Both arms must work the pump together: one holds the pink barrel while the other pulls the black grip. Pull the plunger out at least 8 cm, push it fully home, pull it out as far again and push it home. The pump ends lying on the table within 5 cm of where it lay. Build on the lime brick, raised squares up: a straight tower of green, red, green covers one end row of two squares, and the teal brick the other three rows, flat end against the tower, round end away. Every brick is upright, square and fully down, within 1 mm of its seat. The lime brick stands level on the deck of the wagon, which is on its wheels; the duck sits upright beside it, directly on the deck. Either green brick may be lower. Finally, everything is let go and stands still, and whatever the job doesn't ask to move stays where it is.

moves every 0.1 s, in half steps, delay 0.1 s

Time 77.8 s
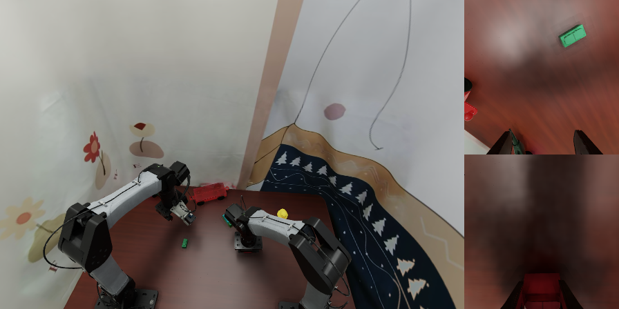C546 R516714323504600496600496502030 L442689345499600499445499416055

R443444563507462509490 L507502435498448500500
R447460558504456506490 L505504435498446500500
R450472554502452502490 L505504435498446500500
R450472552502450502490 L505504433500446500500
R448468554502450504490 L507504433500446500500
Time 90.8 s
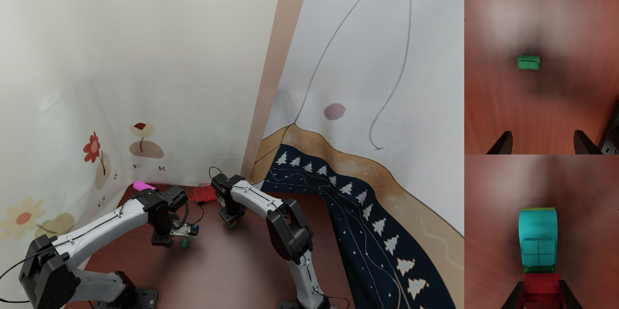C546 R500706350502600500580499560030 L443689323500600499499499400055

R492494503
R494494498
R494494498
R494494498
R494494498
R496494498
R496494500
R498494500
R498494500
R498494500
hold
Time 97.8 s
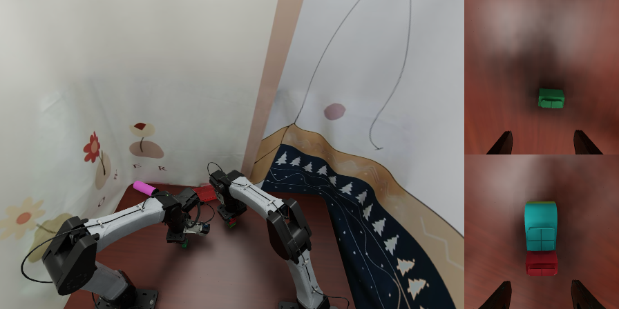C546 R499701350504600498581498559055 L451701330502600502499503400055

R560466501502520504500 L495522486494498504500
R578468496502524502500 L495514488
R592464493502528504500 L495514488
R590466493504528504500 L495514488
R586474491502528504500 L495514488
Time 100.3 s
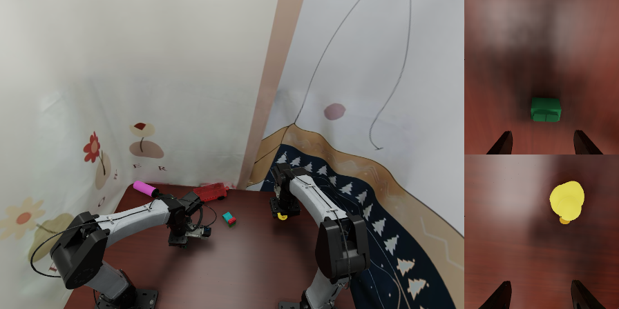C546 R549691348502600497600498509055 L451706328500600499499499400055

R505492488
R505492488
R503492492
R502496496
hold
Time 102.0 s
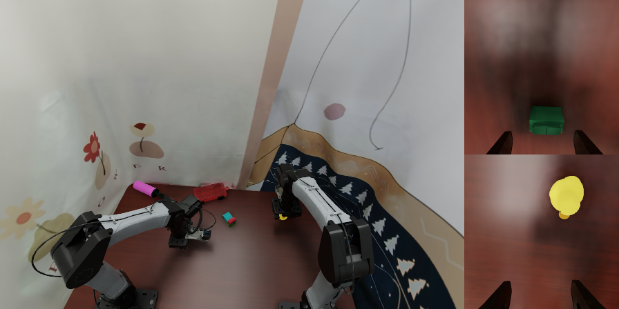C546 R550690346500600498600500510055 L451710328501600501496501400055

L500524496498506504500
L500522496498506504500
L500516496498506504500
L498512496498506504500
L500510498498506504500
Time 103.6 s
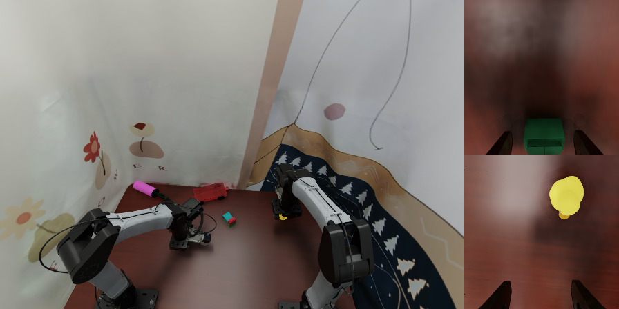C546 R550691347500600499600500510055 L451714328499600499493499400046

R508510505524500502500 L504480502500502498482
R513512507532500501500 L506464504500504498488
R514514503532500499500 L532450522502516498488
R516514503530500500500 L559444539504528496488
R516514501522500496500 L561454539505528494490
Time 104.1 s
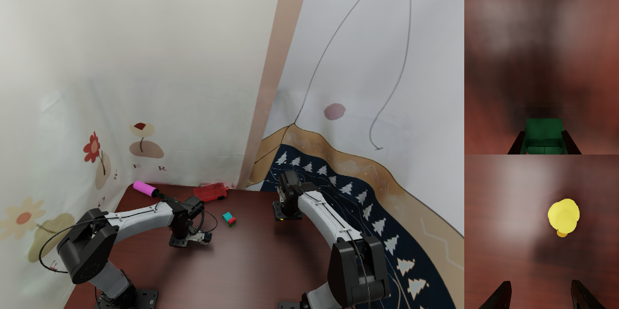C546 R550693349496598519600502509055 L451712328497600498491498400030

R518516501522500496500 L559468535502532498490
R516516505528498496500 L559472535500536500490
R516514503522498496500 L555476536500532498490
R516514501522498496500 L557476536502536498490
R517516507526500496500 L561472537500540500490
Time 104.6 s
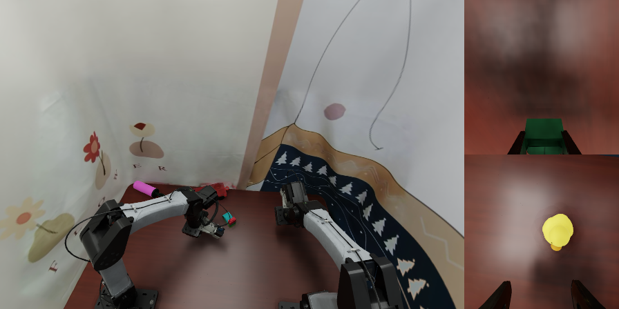C546 R552695351494591542600502509055 L465705337499600500468500405030

R514516501520500496500 L557476532500534498490
R516518501520500496500 L559476535502536498490
R516518505526500498500 L561474537500538500490
R514516501520500496500 L555476534502534498490
R512518499520500496500 L557476534502536498490
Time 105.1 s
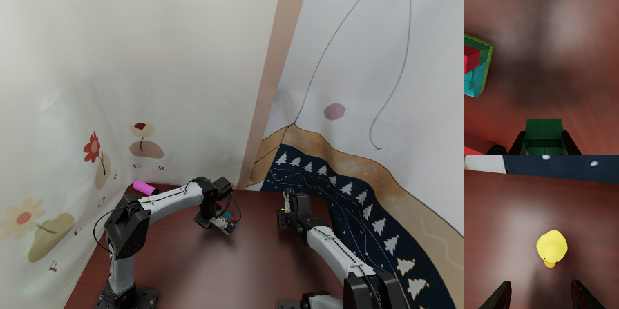C546 R554698353493580560600502509055 L478701344499600500447500415030

R512518505526500498500 L559474535500538500490
R514520501520500496500 L557478534500534498490
R509518493506500496500 L551482530500532498490
R506510496 L542482525500530500490
R504502502 L542482525502528498490
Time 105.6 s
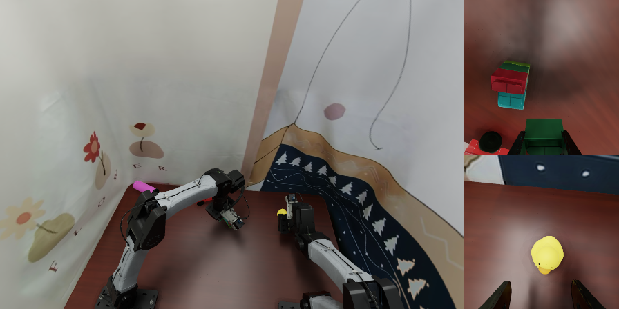C546 R556700354493571571600501509055 L487698350499600500432499427030

R504502502 L536484519500524498490
R502504502 L527488514500520500490
R502504500 L523496508500514500490
R502504500 L518502501500510500490
R502506500 L516506495498506500490
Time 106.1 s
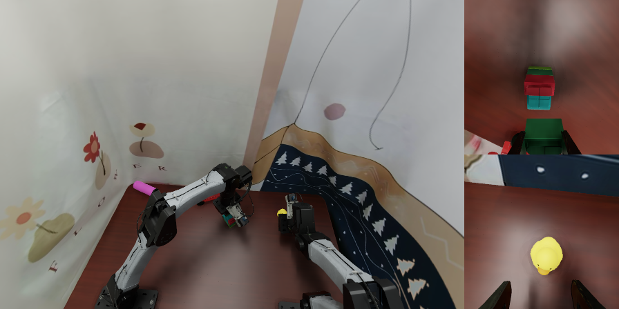C546 R556700354493570571600500509055 L494696354500600501422500437030

R502506500 L514506495
R500504500 L516506497498504500490
R500504500 L516506497
L510502497
L506498496
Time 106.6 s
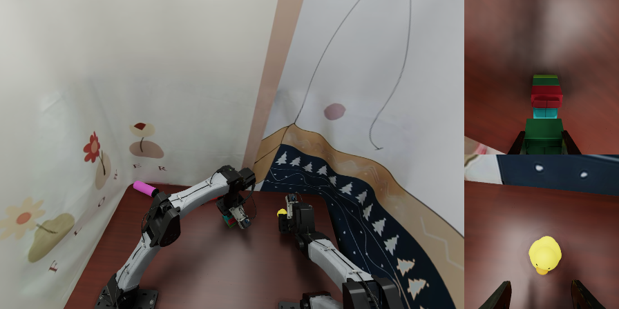C546 R556700354494570571600499509055 L498698354500600500420500440030

L502496498
L502496498
L502496498
L502496498
hold
hold
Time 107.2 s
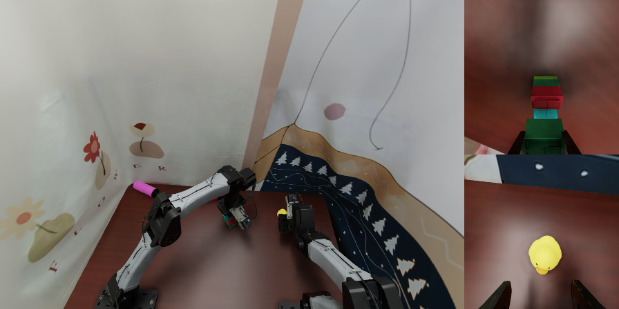C546 R556701354494571571600499509055 L498698353499600500420500440030

hold
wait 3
L504502494
L503506490
L505508488498500502490
L501512484
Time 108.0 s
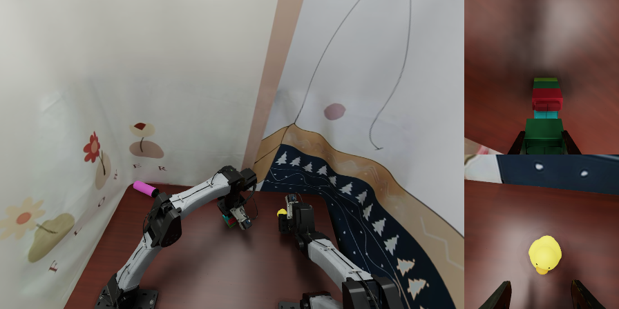C546 R556701354494571571600499509055 L499698353499600500419500441030

L501514488
L499514488
L495514490496496504490
L493514493496496504490
L494512496496496502490
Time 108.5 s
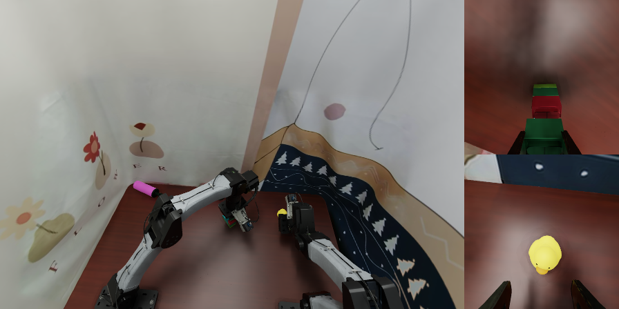C546 R556701354494571571600499509055 L500699351499600500418499442030

L496510498
L496510498
L496510498
L494508496
L492508497
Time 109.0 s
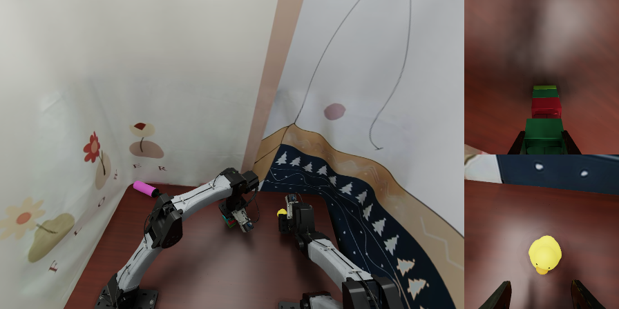C546 R556701354494571571600499509055 L500699351499600499419499442030

L494506498
hold
hold
hold
hold
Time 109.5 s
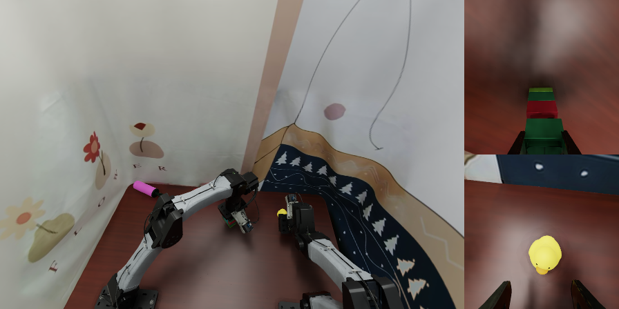C546 R556701354494571571600499509055 L499700350498600498419497441030

hold
hold
L500498504
L501498508502498498490
L501498508
L500498506
L498498504
L498498504
L498498504
L498498504
L498498504
L498498504
L498498504
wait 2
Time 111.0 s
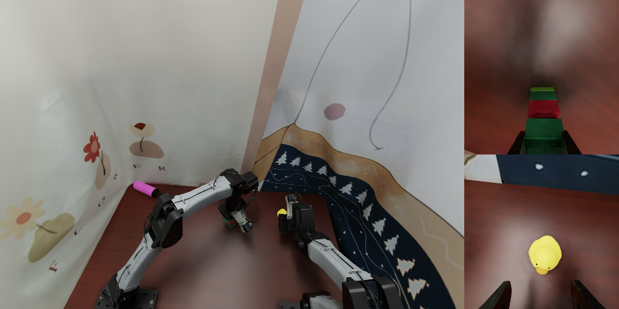C546 R556701354494571571600499509055 L499700350498600498420498440030

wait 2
L500500500
L500502500
L500506498500500502490
L498506498
L498508498498502504490
L498510498
L498516496
L496520496496502506490
L494524495495500508490
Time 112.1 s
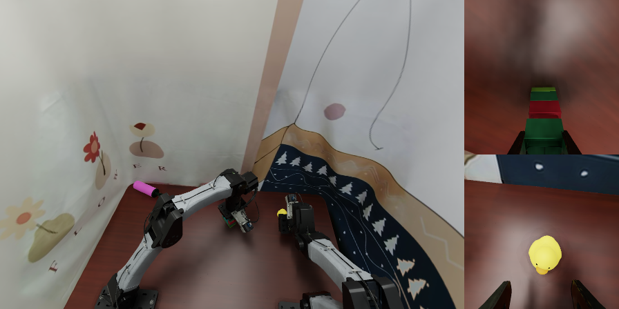C546 R556701354494571571600499509055 L499701351498600498420498440030

L493528493495502508490
L489550491491502513490
L483566485487502517490
L481572484485502519490
L481570484485502519490
L481570484487502517490
L489540491493502511490
L494518495496502506490
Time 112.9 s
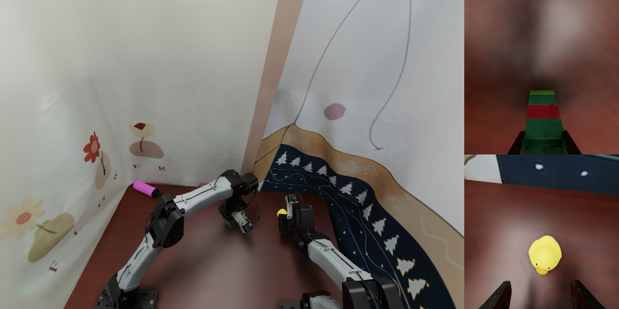C546 R556701354494571571600499509055 L499702350498600497420496440030

L496508496498502504490
L498500500500500502490
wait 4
R500502500500500500506 L498502500500502502526
R500504500500500500505 L498502500500502502526
R500508500500500500512 L498490500500502502517
R500512498500500500510 L498478500
R500512496498500500505 L502462502504500500500
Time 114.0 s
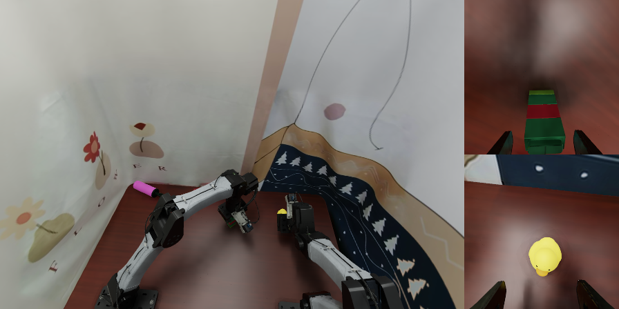C546 R556700354494570571600499509067 L499702350497600497420496440055

R501514492 L506454505506500496500
R501512492 L506456505506502496500
R501512492 L506464505506502496500
R501512492 L506466505505502494500
R501512492 L504468504506500496500
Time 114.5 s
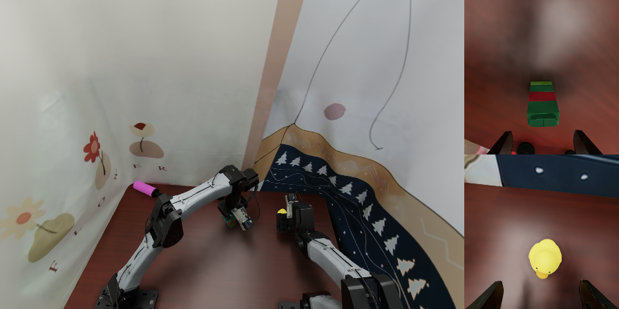C546 R556701355494570571600499509070 L499696350498600498420497440055

R501512492 L504464504507500493500
R501510492 L504460506509502491500
R501510492 L504456504509502491500
R501510492 L502452502509502491500
R501510492 L502446502509500491500
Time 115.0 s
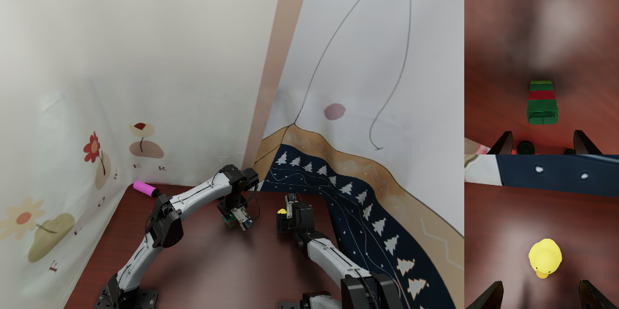C546 R556701355494570571600499509070 L499695350498600498420497440055

R502506494 L502448502509500491500
L504448506511500489500
L504448504511502489500
L502450504509502491500
L502454502509502491500
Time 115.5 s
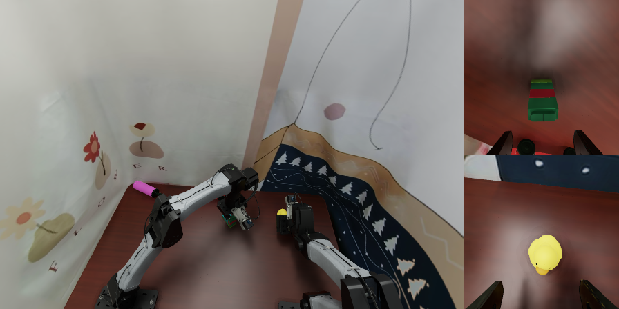C546 R556702354494571570600499509070 L499694350499600498420498440055

L502458504507500491500
L502462502507500493500
L502474502506500496500
L502488504
hold
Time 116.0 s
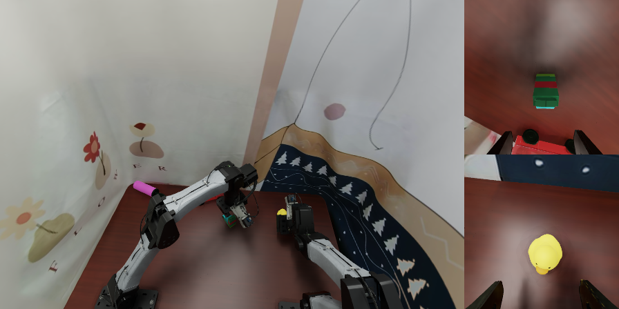C546 R556702354494571570600499509070 L499689351503600502420503440055

hold
hold
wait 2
R501506508
R501514514
R502530526
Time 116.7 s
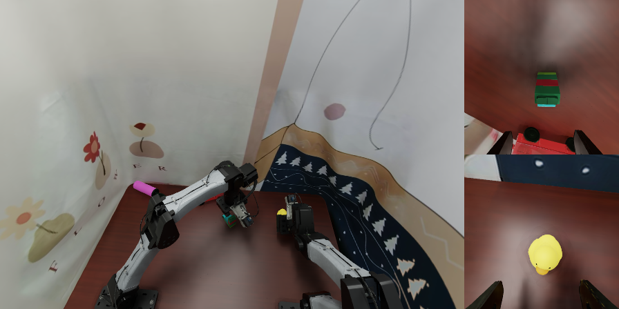C546 R556702354494570571600499509070 L499688351503600503420504440055

R502544530
R502538520
R499530518
R498522524
R498524524
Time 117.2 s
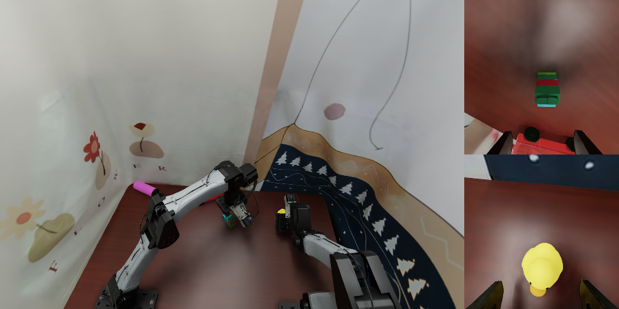C546 R557708359495571571600499507070 L499688351503600503420504440055

R498520522
R498510524
R496506526
R496504528
R495502533504496500500
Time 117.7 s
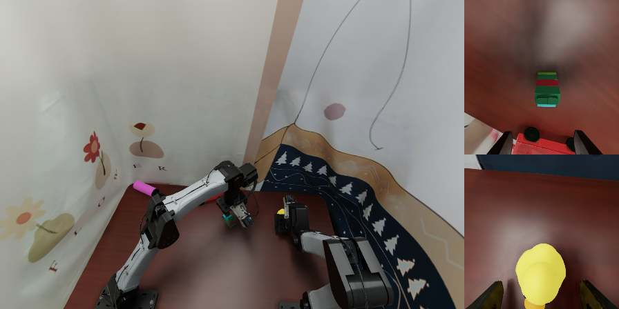C546 R557713360496572569600500507070 L499688351503600503420504440055

R495500535506496500500
R495492533506496500500
R496490528506496500500
R496486526506496500500
R496488524506496500500
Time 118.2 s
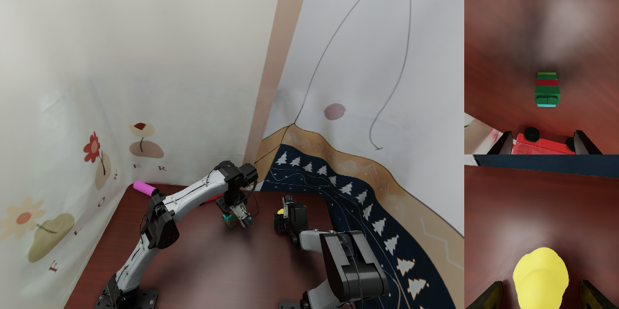C546 R557715361495572569600499507070 L499688351503600503420504440055

R494488525506496500500
R496488524506498500500
R495490518
R497492510
R498496506
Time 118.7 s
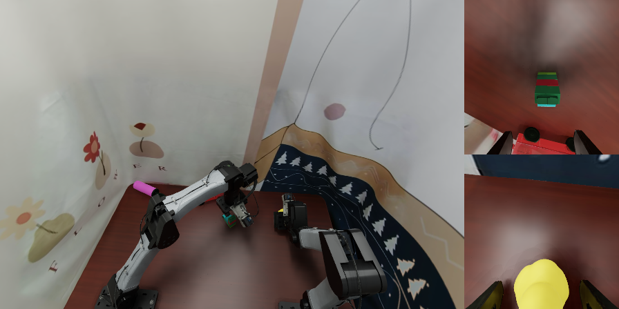C546 R557714364495571570600499508070 L499688351503600503420504440055

hold
hold
hold
hold
R498500500500500500461 L483502489
R498500500500500500461 L466504479
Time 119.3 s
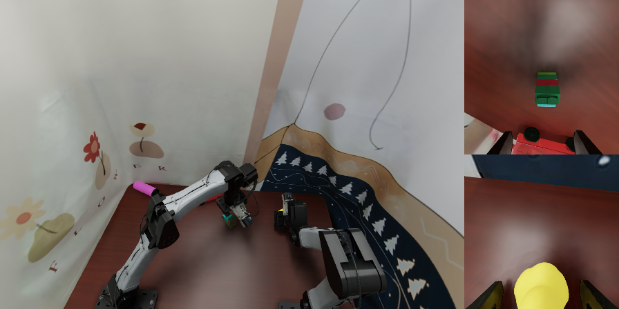C546 R557714364495571571600499508060 L499688351503600503420504440055

R498488500500500500482 L441502461498500502500
R498478500500500500494 L428488454498500502500
R500470500500500500494 L428484458
R479456508504498502494 L427490460
R455446518506496502504 L420498458
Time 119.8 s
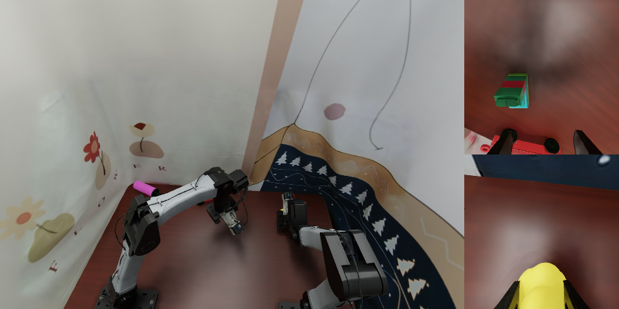C546 R557713364495572569600499509038 L489689343501600501420502440055

R445448520506496502500 L422502458
R437458521 L426500458498502502500
R434470523504502500500 L426502458
R432478524 L426504458
R434490523500504500500 L424504458
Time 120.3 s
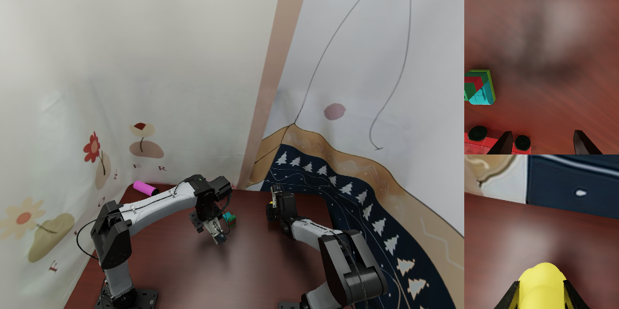C546 R544705368489570570599499516038 L476688335500600501420501440055

R435496519498506500500 L424506456498502500500
R437496519498506498500 L426506458
R435494521498506498500 L426508456
R434494523500506498500 L426510454496502502500
R436494523500504500500 L428510456
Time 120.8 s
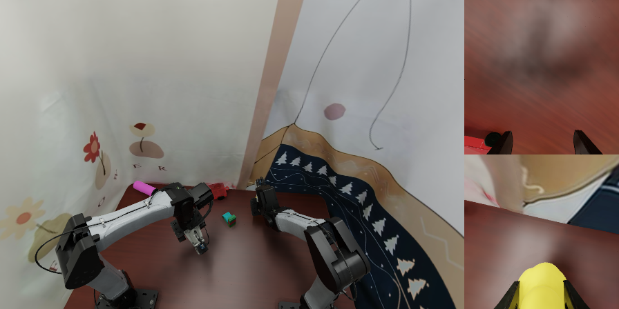C546 R526703374486570570598500520038 L460688326500600500420500440055

R434494521 L451510470
R432494524500504498500 L472512480
R432494524 L485514487
R432494522500504498500 L485514487496502504500
R434494521500504498500 L485512489
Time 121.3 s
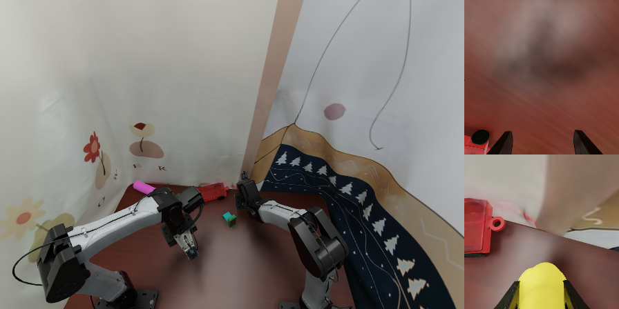C546 R509701380483570569597500523038 L455687323501600501420501440055

R434494521500502498500 L485512489
R432494524 L489508493
R432494524500502498500 L494504496
R435496521 L496502498
R459498513
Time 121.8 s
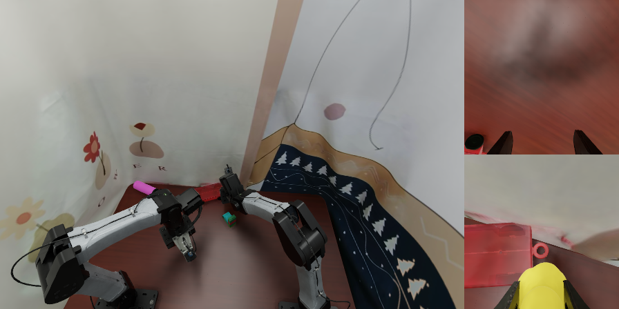C546 R493699385481571568596500527038 L453689322499600500420499441055

R469500509500504498500
R475500508
R471502510
R472502506
R478504504500504498500
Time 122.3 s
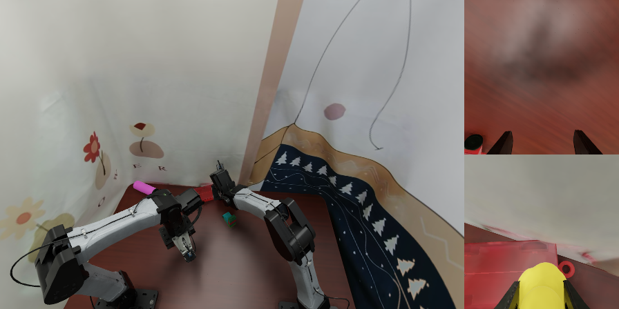C546 R485698388480570568596500528038 L453689321499600499420499441055

R486504503
R488506503
R488506501
R486506501500504496500
R488506501
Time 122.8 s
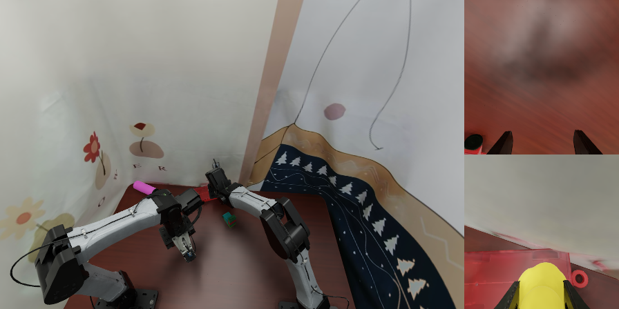C546 R481698390479570568596501529038 L453689321499600500420499441055

R496506498
R502508498500504496500
R504508496500504496500
R504508496498504496500
R504508496498504496500
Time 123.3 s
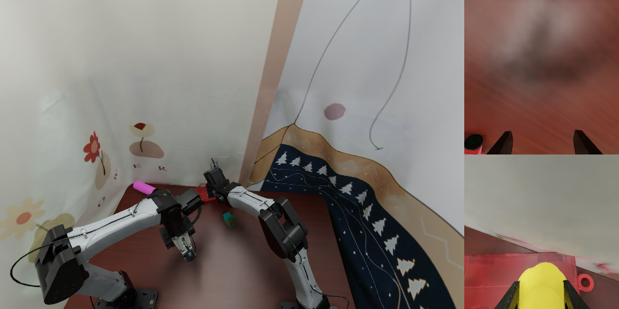C546 R479698390479570568596501529038 L453689321499600500420499441055

R502506498
hold
hold
hold
hold
